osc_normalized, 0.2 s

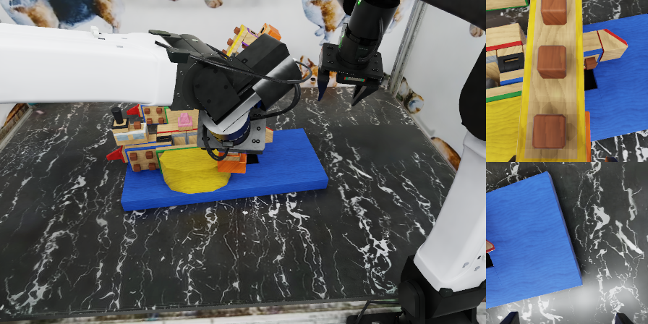R 360 -245 199, 25 6 -97, -20 -97 -11, 60. L 283 -45 169, 69 -8 -72, -12 -99 0, 51. Camera -158 -35 505, 74 -4 -67, -6 -100 0

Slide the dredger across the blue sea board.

[0.035, 0.061, -0.023, 0.117, 0.071, -0.175, -0.48, -0.072, 0.009, 0.079, -0.003, 0.002, -0.004, -0.12]
